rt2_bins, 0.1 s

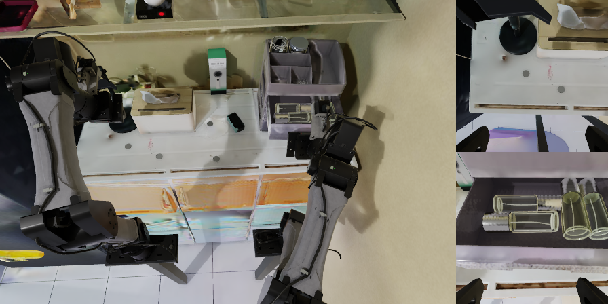R 226 -265 183, 81 -1 -58, -3 -100 -3, 91. L 273 269 250, 45 -1 -90, 3 -100 3, 92. Camera -178 -23 779, 52 -3 -85, -6 -100 0

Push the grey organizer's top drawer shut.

0 138 127 128 128 121 128 0 128 128 128 128 128 128 0
